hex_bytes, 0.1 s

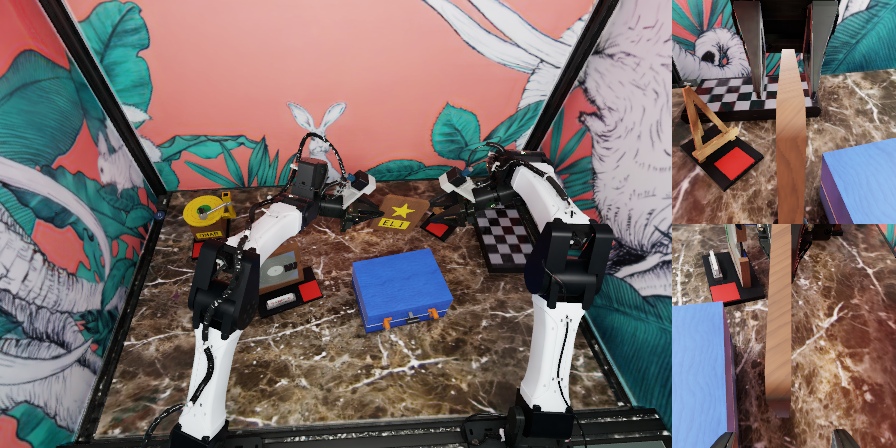R 223 632 548, -89 45 3, 0 -7 100, 40. L 95 630 546, 97 23 2, 0 6 -100, 8. Camera 827, -1 78 63, 100 1 0

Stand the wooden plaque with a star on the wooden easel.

7E18038527FA81A81092D8167F47EF800800800FFF
